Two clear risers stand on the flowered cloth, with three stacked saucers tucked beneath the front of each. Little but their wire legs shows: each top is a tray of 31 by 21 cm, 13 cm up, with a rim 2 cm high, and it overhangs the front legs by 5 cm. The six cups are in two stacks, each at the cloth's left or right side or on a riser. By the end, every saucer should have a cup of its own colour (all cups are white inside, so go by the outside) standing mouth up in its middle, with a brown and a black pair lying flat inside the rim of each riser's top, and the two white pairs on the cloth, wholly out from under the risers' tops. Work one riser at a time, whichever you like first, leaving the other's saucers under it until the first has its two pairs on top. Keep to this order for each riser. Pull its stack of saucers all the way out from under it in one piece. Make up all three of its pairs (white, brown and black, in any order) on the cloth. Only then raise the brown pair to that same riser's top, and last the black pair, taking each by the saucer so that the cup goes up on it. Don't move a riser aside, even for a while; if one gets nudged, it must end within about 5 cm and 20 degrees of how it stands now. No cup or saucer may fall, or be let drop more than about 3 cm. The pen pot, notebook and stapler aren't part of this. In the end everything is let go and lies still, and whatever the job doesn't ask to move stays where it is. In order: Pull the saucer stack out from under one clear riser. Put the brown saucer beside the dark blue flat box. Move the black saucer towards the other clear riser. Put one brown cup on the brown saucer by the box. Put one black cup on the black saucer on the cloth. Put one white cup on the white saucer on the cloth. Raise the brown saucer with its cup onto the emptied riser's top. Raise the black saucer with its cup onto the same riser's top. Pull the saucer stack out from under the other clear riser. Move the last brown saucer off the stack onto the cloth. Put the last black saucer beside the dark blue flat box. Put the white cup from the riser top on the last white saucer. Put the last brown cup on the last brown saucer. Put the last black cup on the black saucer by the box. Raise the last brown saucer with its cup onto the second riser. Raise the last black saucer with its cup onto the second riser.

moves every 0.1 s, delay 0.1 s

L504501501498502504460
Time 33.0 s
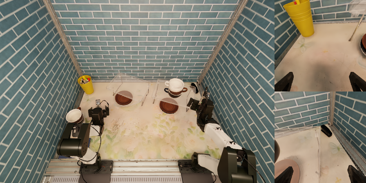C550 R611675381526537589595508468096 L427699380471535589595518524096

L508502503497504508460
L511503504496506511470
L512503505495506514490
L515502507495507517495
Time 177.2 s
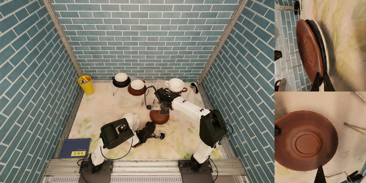C550 R547700374502594534500466594000 L535715356551539577479592468008

R499518495497498501500 L491494470499496495500
R498510497498498501500 L495494479499498496500
R498508497498498501500 L498494486499499497500
R499508496497498501500 L503492493499501498540
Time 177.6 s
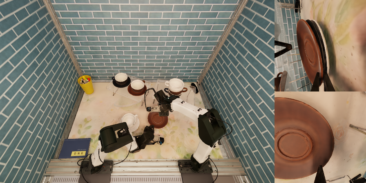C550 R547704374501594533500467594000 L532715349548538579481593468008

R500509495496498501500 L506489497498501498540
R501508495496498500500 L505492498498502500523
R501507496497499500500 L502502496496503504500
R501504497 L502502495496503503500
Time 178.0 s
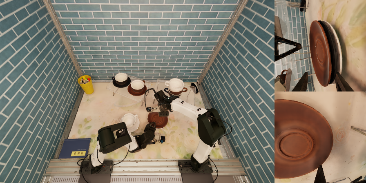C550 R546705373500595532499468595000 L533710350548534581486594469046

R501502498 L502502495497503502500
L493504483496502503500
L484506471496502504500
L482506471496501504500
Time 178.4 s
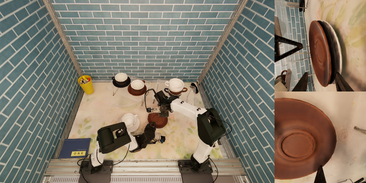C550 R547706373500595530499470595000 L532711348548536580484593468046

L483502469496501504500
L488486475
L501474478500501495495
L512474480501502494495
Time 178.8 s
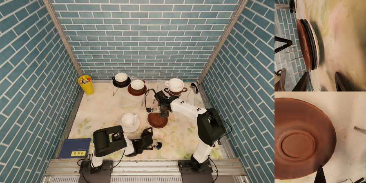C550 R547706373500595530499470595000 L527714340546543577476590465045

L519477485501503494494
L518479489501502494494
L519480495501501494494
L518482498501501494494
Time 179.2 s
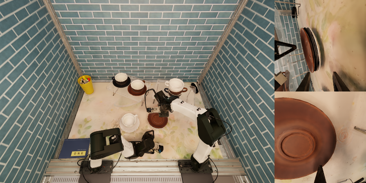C550 R547706373500595530499470595000 L530712335549544575474590465037

L518483500501501494494
L517487499501502495494
L516491499500503497500
L516493499500503497500
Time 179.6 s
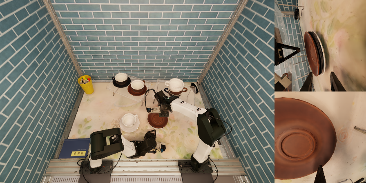C550 R547706373500595530499470595000 L533710336550542575476591466029

L518492498500504497500
L515491497501503497500
L512491497501503497500
L510490497501502497500
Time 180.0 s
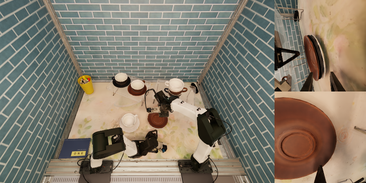C550 R547706373500595530499470595000 L536711336551543574475590465029

L509490497501502497500
L509490497501502497500
L509490497501502497500
L508491498500502497500
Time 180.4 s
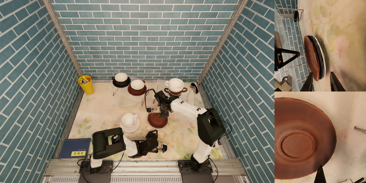C550 R547706373500595530499470595000 L536711336551543574474590466029

L506492498500501497500
L504494498
L502495499
L502496499
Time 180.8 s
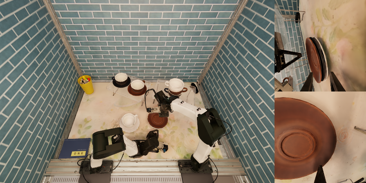C550 R547706373500595530499470595000 L538710336553542574475591466029

L501496499
L501496500
L501496500
L501496500
L501496500
L500497500
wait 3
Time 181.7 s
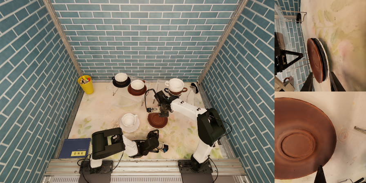C550 R547706373500595530499470595000 L538709336553541574476591466029

hold
R508491503500500500490 L504500508
R515485505 L507499514
R519481507 L510499518
R515476507 L507504518
R506477505502497502500 L502511512500501504500
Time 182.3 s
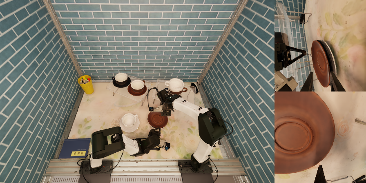C550 R552705374503596529501471596000 L541705339555538574481592466029

R499486502502497502500 L499517506500502506500
R496495500501497502500 L498517502500502506500
R496501500 L498515502500501505500
R496504499 L497514503500500504500
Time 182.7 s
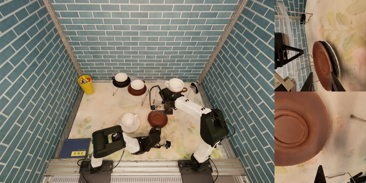C550 R554703375502595530500470595000 L542705340555539574480592467029

R496507499 L497514503500500504500
R496507500 L498511503500500504500
R496508500 L498506502
R496506501
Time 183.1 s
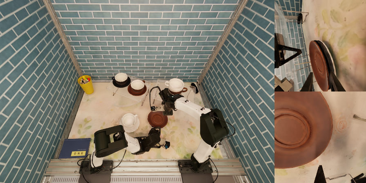C550 R554705375502595530499470595000 L541708341554541574477591466029

R496504501
R495502501
R496502501
R496502500
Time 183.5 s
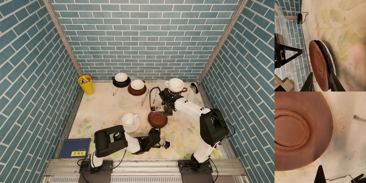C550 R554705375502595531499469595000 L541708341554541574476591467029

R496502500
R497502500
R498502500
R498502500
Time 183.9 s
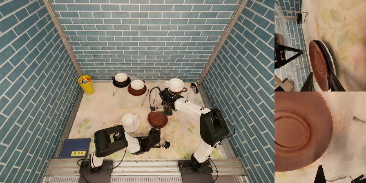C550 R553705375500595531499469595000 L541708341554541574476591467029

hold
hold
hold
hold
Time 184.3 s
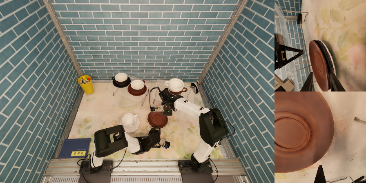C550 R553706375500595530499470595000 L541708341554541574476591467029

hold
R499504501502501501500
R498510502503502501500
R498515500502503501500
R499516499501503500500
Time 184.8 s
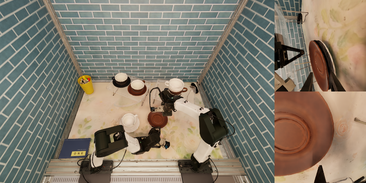C550 R553708375500595531499469595000 L541708341554541574476591467029

R499514500
R500512499
R503512497499501499500
R505512495497501498500
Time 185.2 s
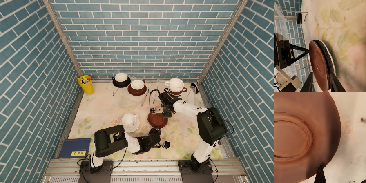C550 R553712375500595531500469595000 L541708341554541574476591467029

R507512494496501497500
R506510494497501497500
R507511492496500497500
R508513490495500496500
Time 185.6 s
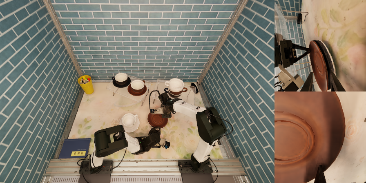C550 R553713375500595530500470595000 L541708341554541574476591467029

R510515489494500496500
R511516487494501495500
R511515487494501495500
R510514488494501496500
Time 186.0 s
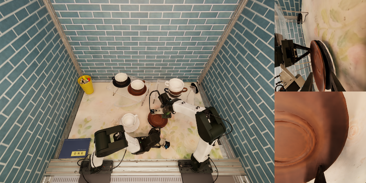C550 R553714374500596530499470596000 L541708341554541574476591467029

R510514488494501496500
R510514488494501496500
R510514488494501496500
R510514488494501496500
R510514488494501496500
R510514488494501496500
R510513488494501496500
R510513488494501496500 L498500504500499500500
R510513488494501496500 L496500508500498500500
R510513488494501496500 L493500513500496500500
R510513488494501496500 L491500515500496500500
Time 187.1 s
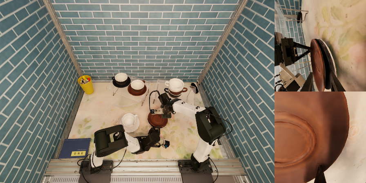C550 R553714374500595530499470595000 L540708342553541574477591466029

R510513488494501496500 L494500511
R510513488494501496500 L495499509500498500500
R510513488494501496500 L496499507500498500500
R510513488494501496500 L496499507
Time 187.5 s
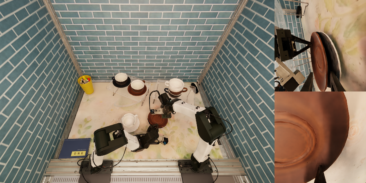C550 R553714374500595530499470595000 L538708346550541576478591465029

R510513488494501496500 L496500507500498500500
R510513488494501496500 L496500507
R510513488494501496500 L497500506500498500500
R510513488494501496500 L497499506
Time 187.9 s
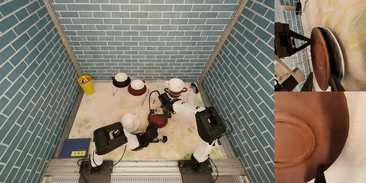C550 R553714374500595530499470595000 L536708349548541578479591465029

R510513488494501496500 L498499504
R510513488494501496500 L499499502
R510513488494501496500
R510513488494501496500
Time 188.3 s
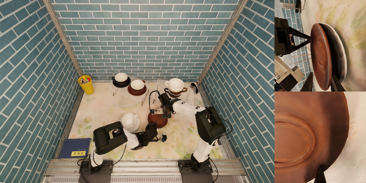C550 R553714374500595530499470595000 L535708350547541578480591464029

R510513488494501496500
R510513488494501496500
R510513488494501496500
R510513488494501496500
R510513488494501496500 L502500502
R510513489494501496500 L503500504
R504504496498500498500 L504501506
R499496502502500501500 L505500508501499499500
R497485507504500502500 L501507501501499500483
R496476510506500502500 L495515493500499501483
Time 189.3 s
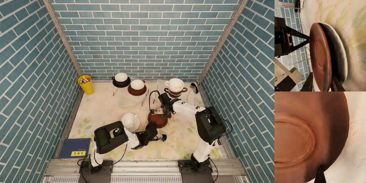C550 R553714374500595530499470595000 L536710351546541578480591464025

R496476509505500502500 L494513493500499502479
R496477509506500502500 L495506496501498500487
R497480507505500502500 L498501498
R498482506505500502500 L497504497
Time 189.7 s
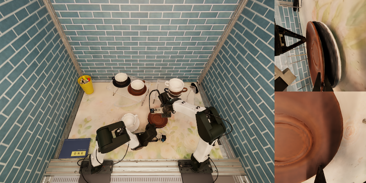C550 R553713375500595530499470595000 L535712351546541579480591464004

R498482506505500502500 L497504497
R498482506505500502500 L497504497
R500471502503500501500 L497504497
R502463498500500500500 L497504498
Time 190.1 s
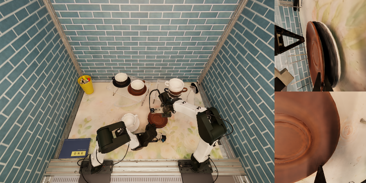C550 R553711376499595532500468595000 L535712351545541579480591464004

R503453496 L502486502502499497497
R504450492497500498500 L507469506505498492497
R505453490496500498500 L506463506508499491497
R506456489495500497500 L505457505511499489497
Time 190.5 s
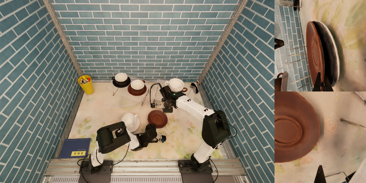C550 R552695377498594535500465594000 L534712350545541579481591464004

R506469489495500497500 L505455505512499488497
R506485489495500497500 L506455503513500487497
R506498489495500497500 L508454503513501487497
R505504492496500498500 L521450501511505487497
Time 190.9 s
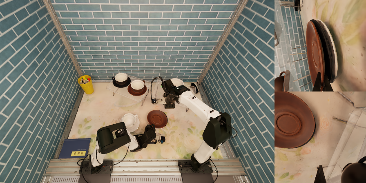C550 R553684376498594533500467594000 L533712349546538580479592468004

R502503496 L532446499508508488497
R501502498 L542443497506511488497
R501502499 L550439496505514487497
L556441496505516487497
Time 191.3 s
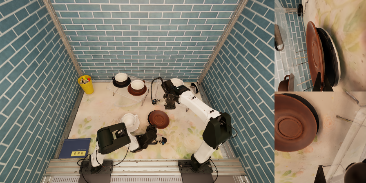C550 R553684375500595531499469595000 L538709348551536578477593471004

L558446496505517487497
L551453498506515488497
L551460494505516490497
L552469490505517492497
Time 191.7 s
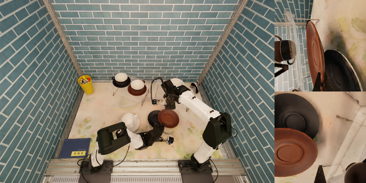C550 R553684375500595531499469595000 L551701347563533571479595475004

L552471489504517492497
L554473487505518491497
L555475487505519490497
L547474490506516490497
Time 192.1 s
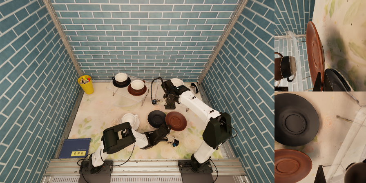C550 R553684375500595531499469595000 L563704343572534561475594477004

L541481491506515490497
L537484493506515489497
L531487496503511491497
L525486498500507493497
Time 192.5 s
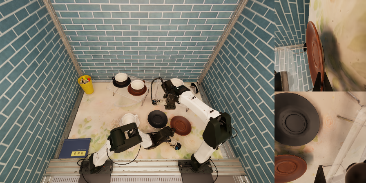C550 R553684375500595531499469595000 L571712340577537551469593479004

L521477502500504492497
L521472506500503492497
L519470506501502491497
L517470505501502491497
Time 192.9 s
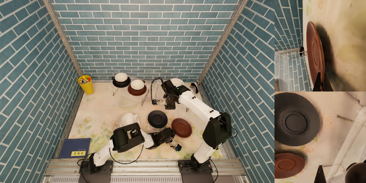C550 R553685375500595531499469595000 L573716339578541547465591478004

L511484501500502495497
L506499499498502500497
L505501499498502501497
L502504499498502500519
L499508498499502500519
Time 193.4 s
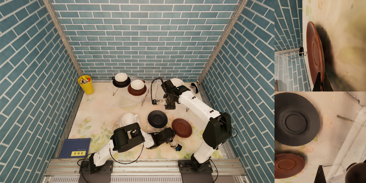C550 R553685375500595531499469595000 L573716339578542547465591477005

L499510497499502500515
L499509496
L501504498
L500504499
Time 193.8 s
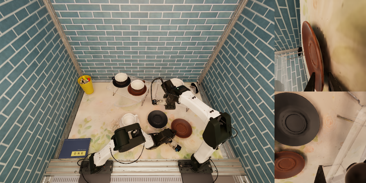C550 R553685375500595531499469595000 L572719339578542547465591477021

L496497495
L493492493500502500500
L492490492501502500500
L490489491
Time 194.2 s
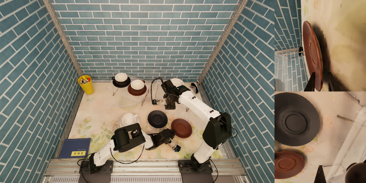C550 R553685375500595531499469595000 L571719338578541547466591478021

L490487492
L491486493
L495486495
L497485496
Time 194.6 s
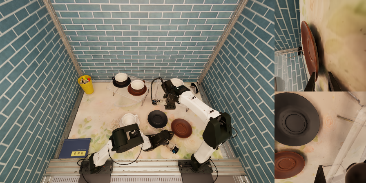C550 R553685375500595531499469595000 L567719336578542547465591478021

L496484496
L495483495
L495482495
L497481496502502498500
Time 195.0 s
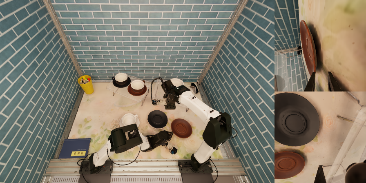C550 R553684375500595531499469595000 L565719335578543546464590477021

L500481497502502498500
L503481499502502497500
L504481499502502497500
L504481500502501497500
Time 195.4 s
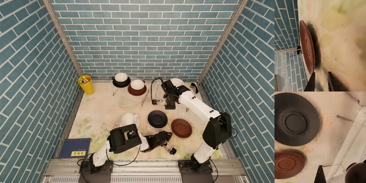C550 R553684375500595531499469595000 L564719334577543546463590477021

L504481500502501497500
L504483500502501497500
L502489500
L501497499
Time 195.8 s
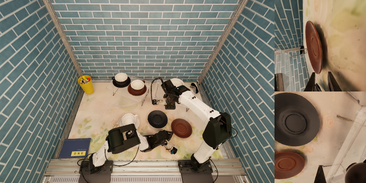C550 R553684375500595531499469595000 L565714334579540547466592479021

hold
hold
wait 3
R499507500501505500500 L492498502499498501506
R498514500501509501500 L483495504499495501506
